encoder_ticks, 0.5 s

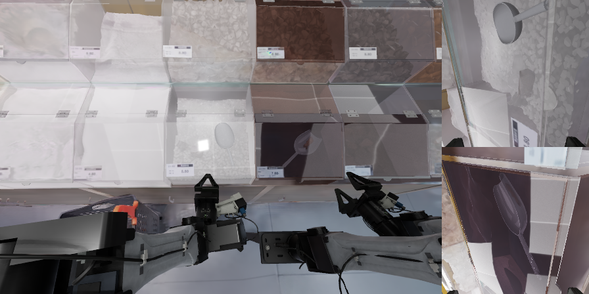R joints -82 103 33 -23 -62 4, 177 -421 119, 87 14 -46, -47 4 -88, 80. L joints -81 97 24 1 -60 20, 178 26 118, 88 -2 -48, -48 1 -88, 76. Camera 51 -3 671, 43 -2 -90, -2 -100 2
1117,3222,2428,1790,1340,2088,80,1121,3153,2318,2059,1364,2275,76

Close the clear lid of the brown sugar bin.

done
